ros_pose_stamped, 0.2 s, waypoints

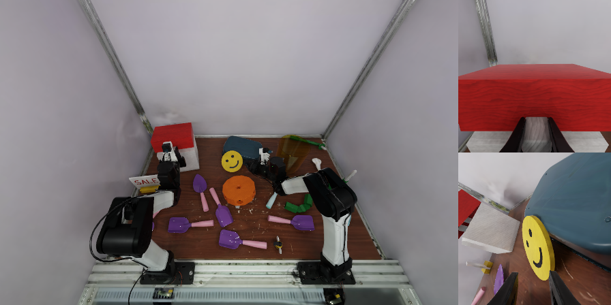R 475 -30 81, 65 71 -28, 28 -56 -78, 31. L 464 332 209, 98 19 1, 19 -98 0, 26. Camera -49 63 800, 64 1 -77, 0 -100 -1
right_pose: {position: {x: 0.4747, y: -0.0300, z: 0.0811}, orientation: {x: -0.798, y: 0.046, z: -0.379, w: 0.465}}
right_gripper: {position: 0.0310}
left_pose: {position: {x: 0.4644, y: 0.3322, z: 0.2086}, orientation: {x: -0.700, y: -0.066, z: -0.708, w: 0.066}}
left_gripper: {position: 0.0259}

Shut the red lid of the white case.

right_pose: {position: {x: 0.4747, y: -0.0300, z: 0.0813}, orientation: {x: -0.798, y: 0.045, z: -0.380, w: 0.465}}
right_gripper: {position: 0.0304}
left_pose: {position: {x: 0.4634, y: 0.3339, z: 0.1847}, orientation: {x: -0.730, y: -0.071, z: -0.676, w: 0.068}}
left_gripper: {position: 0.0214}
